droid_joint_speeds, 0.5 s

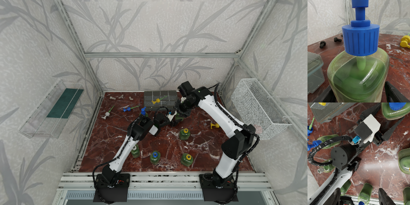R joints 30 104 107 -73 -12 53, 334 -74 234, 19 35 -92, -33 -86 -39, 49. L joints -38 149 79 67 26 2, 438 -129 38, 43 -90 -5, -90 -43 1, 64. Camera -115 56 886, 64 1 -77, 1 -100 -1

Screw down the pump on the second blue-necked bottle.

[0.00, -0.03, -0.03, -0.02, -0.03, -0.22, 0.48, 0.00, 0.03, 0.04, 0.00, 0.00, 0.00, 0.53]
